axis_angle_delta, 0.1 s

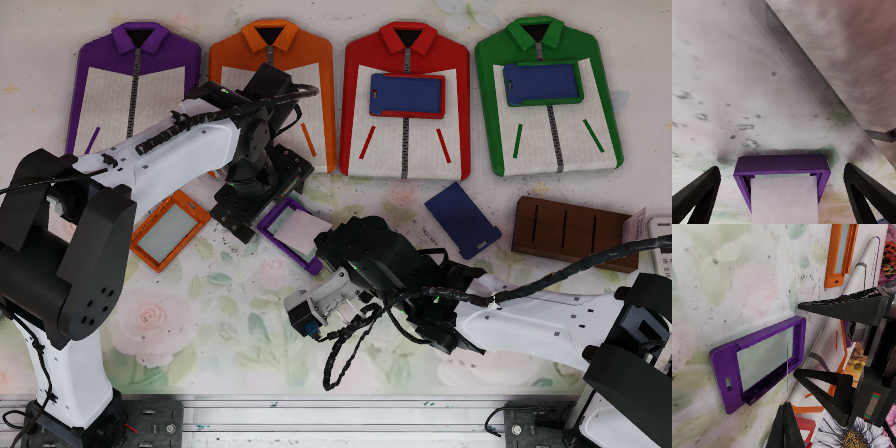R 237 26 60, 50 59 -63, 40 49 78, 0. L 291 97 19, -13 -16 -98, 76 -64 1, 90. Camera 1 -2 872, 30 1 -95, 0 -100 -1

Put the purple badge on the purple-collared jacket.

right position: 0.5 0.6 0.8; rotation: 0.83 -0.55 0.01 3.0; gripper: 0.0
left rotation: -0.15 -0.20 -0.97 0.1; gripper: 9.0
